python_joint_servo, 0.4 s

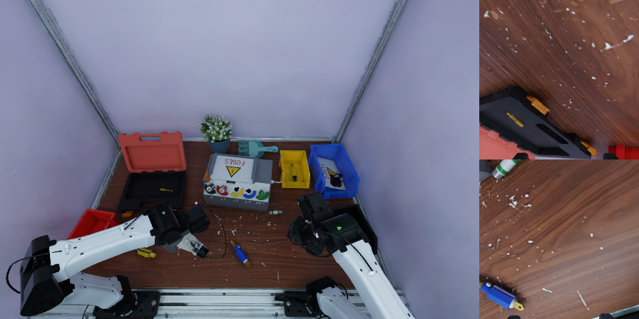R joints 20 50 55 -75 1 53, 156 -247 169, 31 11 -94, -51 -82 -26, 49. L joints -57 80 62 -70 -26 64, 186 152 133, 39 22 -89, -81 54 -23, 46. Camera -117 -69 877, 64 1 -77, 0 -100 -1
right.servo_j([0.357, 0.880, 0.963, -1.316, 0.009, 0.925])
right.gripper.move(0.049)
left.servo_j([-1.001, 1.396, 1.076, -1.223, -0.462, 1.116])
left.gripper.move(0.046)

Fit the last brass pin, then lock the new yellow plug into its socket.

right.gripper.move(0.050)
left.servo_j([-0.991, 1.273, 0.923, -1.404, -0.397, 1.072])
left.gripper.move(0.047)
